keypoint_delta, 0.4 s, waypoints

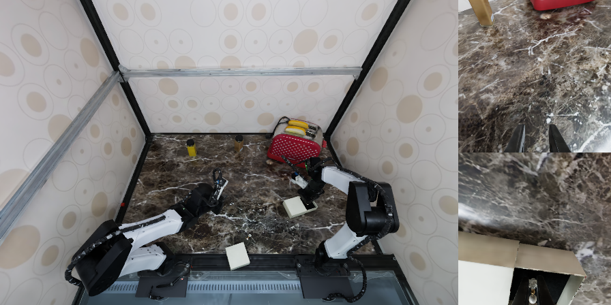R 360 834 405, 0 100 0, 88 0 47, 10. L -31 760 393, 52 57 63, 77 0 -63, 25. Camera 870, 0 76 64, 100 0 0

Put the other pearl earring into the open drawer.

R500500500487500493513500507 L500500500497500503504500497
